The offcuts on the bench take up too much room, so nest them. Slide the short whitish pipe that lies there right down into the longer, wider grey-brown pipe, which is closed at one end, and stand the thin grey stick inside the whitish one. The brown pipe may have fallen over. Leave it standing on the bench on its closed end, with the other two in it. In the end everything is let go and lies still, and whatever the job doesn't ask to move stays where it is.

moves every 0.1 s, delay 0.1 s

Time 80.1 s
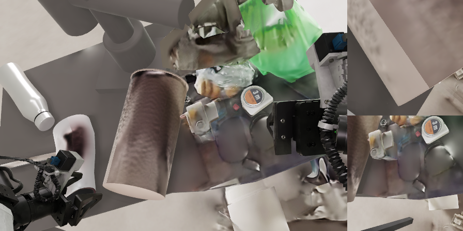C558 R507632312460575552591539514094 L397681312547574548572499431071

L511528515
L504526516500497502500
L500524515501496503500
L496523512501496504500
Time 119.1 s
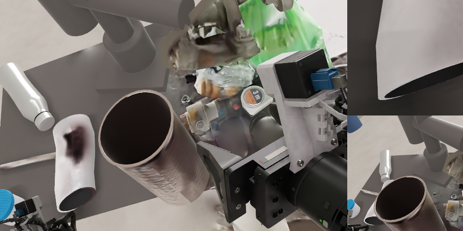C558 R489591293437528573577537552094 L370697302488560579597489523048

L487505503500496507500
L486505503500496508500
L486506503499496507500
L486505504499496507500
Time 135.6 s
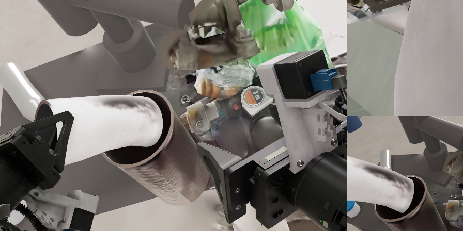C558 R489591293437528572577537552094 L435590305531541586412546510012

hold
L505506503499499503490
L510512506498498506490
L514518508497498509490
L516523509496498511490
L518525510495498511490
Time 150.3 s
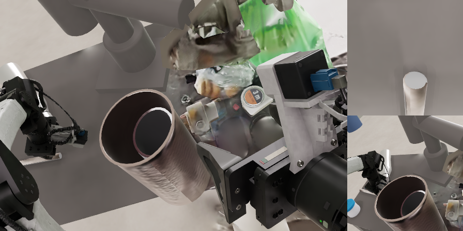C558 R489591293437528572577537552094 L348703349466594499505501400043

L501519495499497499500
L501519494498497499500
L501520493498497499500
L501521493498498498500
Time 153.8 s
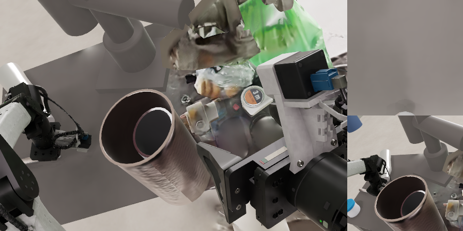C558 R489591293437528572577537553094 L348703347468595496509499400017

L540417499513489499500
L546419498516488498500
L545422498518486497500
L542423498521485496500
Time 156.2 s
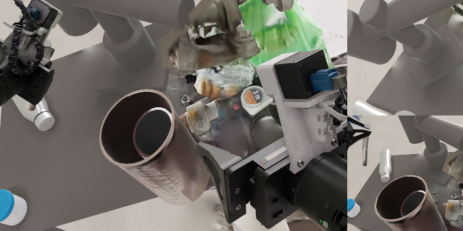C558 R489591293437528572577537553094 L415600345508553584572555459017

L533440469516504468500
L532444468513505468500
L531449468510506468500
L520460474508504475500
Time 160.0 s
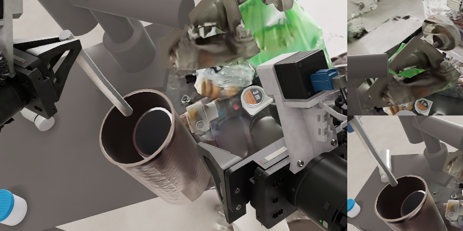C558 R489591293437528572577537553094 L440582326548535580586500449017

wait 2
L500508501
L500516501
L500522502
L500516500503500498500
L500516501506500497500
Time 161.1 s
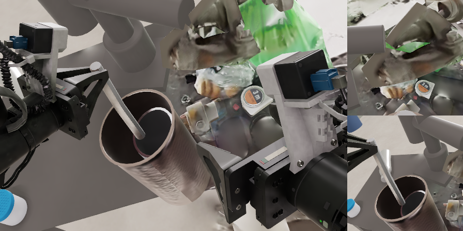C558 R489591293437528572577537553094 L441601328547541578586500449017

L502522506
L503526505500500500500
L503528505499500501500
L502524504498500501500
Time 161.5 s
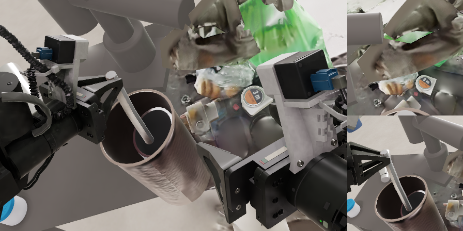C558 R489591293437528572577537553094 L442612329546545577586500449017

L500529502494500504500
L499532500490500506500
L499529500491500506500
L499541500484500510500
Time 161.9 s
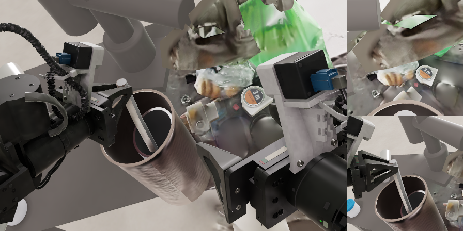C558 R489591293437528572577537553094 L443619330544551574586500449017

L498550498479500513500
L497551496475500515500
L495544493475500516500
L493536490475500516500
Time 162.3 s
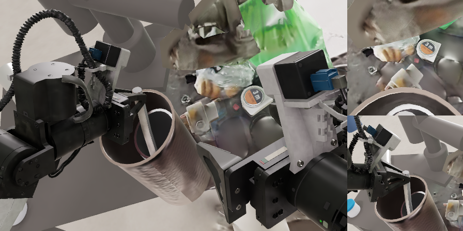C558 R489591293437528572577537553094 L444631333537568563586500448017

L492536487474500517500
L491540484472500517500
L489543481471500518500
L487545478471500518500
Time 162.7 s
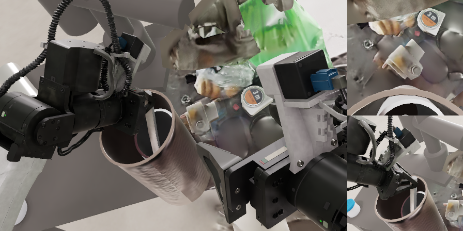C558 R489591293437528572577537553094 L445639335528583547586500448017

L486542476473500517500
L486533476479501514500
L487527477484501510500
L488522479488500508500
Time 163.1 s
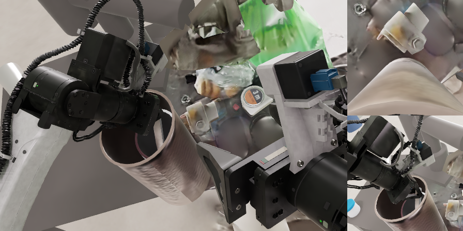C558 R489591293437528572577537553094 L445648333519592533586500448017

L489523481489500507500
L489522482490500507500
L490520483491500506500
L491518485492500505500
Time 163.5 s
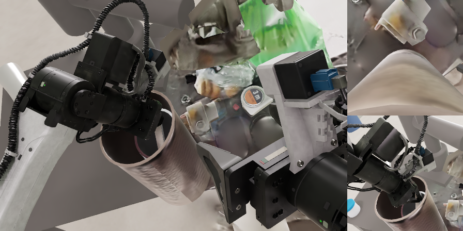C558 R489591293437528572577537553094 L444651332517594529586500448017

L492518486493500505500
L492517487494500504500
L493516488495500504500
L493513489496500503500
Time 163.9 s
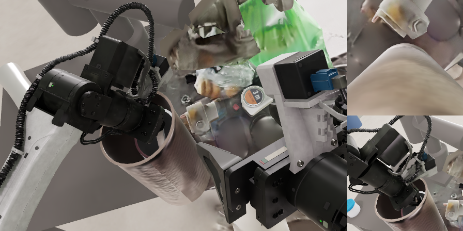C558 R489591293437528572577537553094 L443655331515595526586500448017

L494508489496500503500
L493504490497500502500
L493503490497500502515
L493503490497500502515
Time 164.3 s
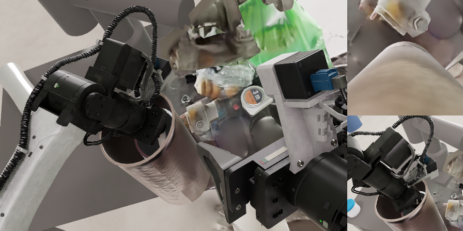C558 R489591293437528572577537553094 L443657331515596525585500448023

L494503490497500502509
L494503490497500502500
L494502491498500502500
L495502492
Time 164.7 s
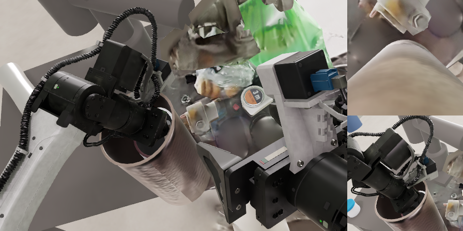C558 R489591293437528572577537553094 L443657330515596525585500448031

L496502493
L497501496
L498501498
hold
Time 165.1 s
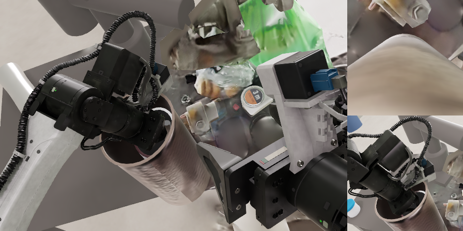C558 R489591293437528572577537553094 L442657328514596523585500448031

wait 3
L500487501504500498500
L500474500508500495500
L500460500512500493500
L500449500515500491500
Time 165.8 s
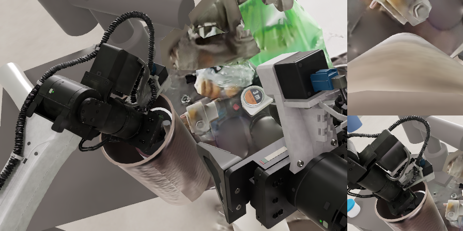C558 R489591293437528572577537553094 L441654328515595526585501448031

L497443494516500490500
L493443488515500490500
L488443480515500491500
L486443476514500491500
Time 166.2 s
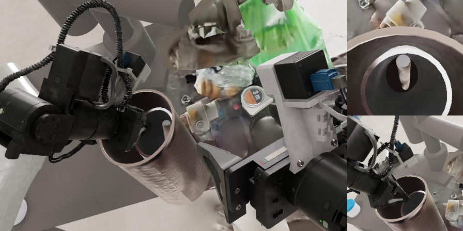C558 R489591293437528572577537553094 L439637324524588541586501448031

L484443474514500491500
L484444474513500492500
L490463483509500494500
L495481492504501497500
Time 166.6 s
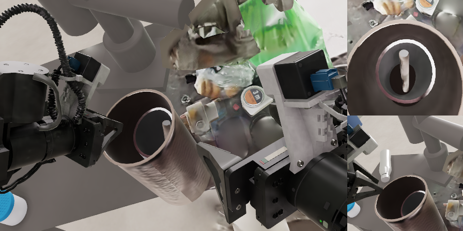C558 R489591293437528572577537553094 L434619316532578554586501448031

L499496499
L503498504
L505496506
L505495507
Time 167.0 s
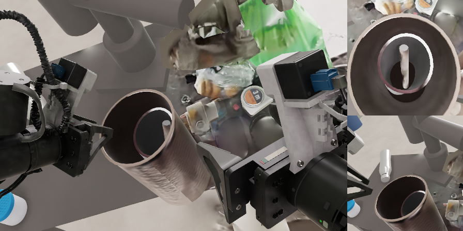C558 R489591293437528572577537553094 L433619314531579553586501448031

L505495507
L504495505
L503496504
L502497503
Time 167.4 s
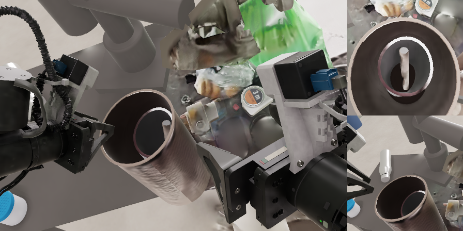C558 R489591293437528572577537553094 L434619315531579553585501448031

L502497503
L502498503
L501498502
L501498502
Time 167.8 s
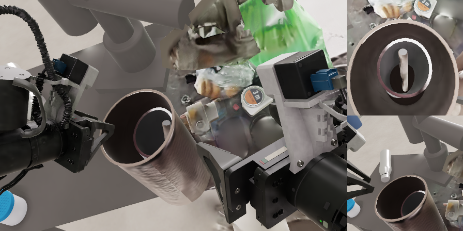C558 R489591293437528572577537553094 L434618315532578553585501447031

hold
hold
hold
hold
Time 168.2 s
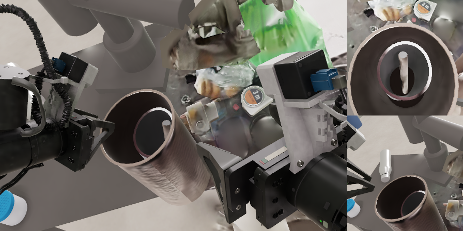C558 R489591293437528572577537553094 L434618316533578554585501447031

hold
hold
hold
hold
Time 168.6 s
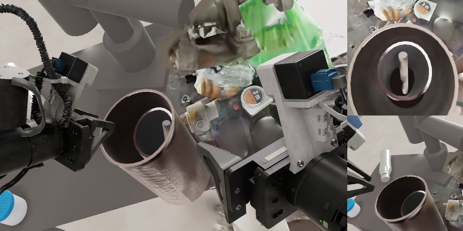C558 R489591293437528572577537553094 L434618316533578554585501447031

hold
hold
hold
hold
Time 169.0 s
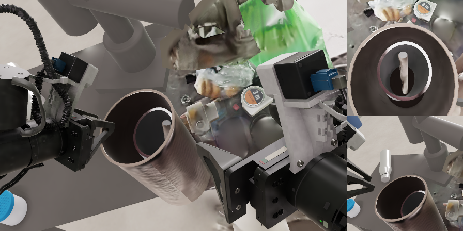C558 R489591293437528572577537553094 L434618316533578554585501447031

hold
hold
hold
hold
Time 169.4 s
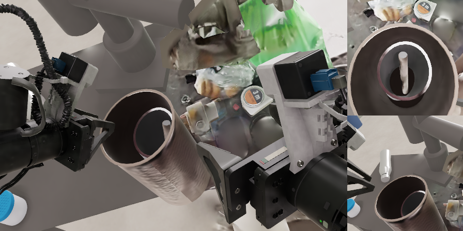C558 R489591293437528572577537553094 L434618316533578554585501447031

done
